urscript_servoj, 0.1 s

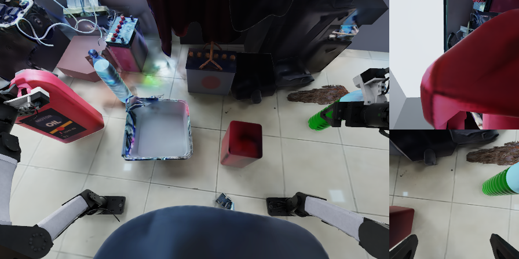R joints -13 76 99 -83 -5 -11, 279 -443 320, 48 0 -88, -1 -100 0, 92. L joints 35 67 52 10 28 88, 366 562 349, 99 12 -8, -7 -7 -100, 13. Camera 53 -2 749, 37 1 -93, 1 -100 -1
servoj([-0.2276, 1.3327, 1.7235, -1.4571, -0.0950, -0.1864]) # right
rq_move(0) # right
servoj([0.6090, 1.1647, 0.9161, 0.1816, 0.4928, 1.5340]) # left
rq_move(219) # left

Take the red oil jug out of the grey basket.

servoj([0.6087, 1.1679, 0.9115, 0.2866, 0.5190, 1.5321]) # left
rq_move(255) # left
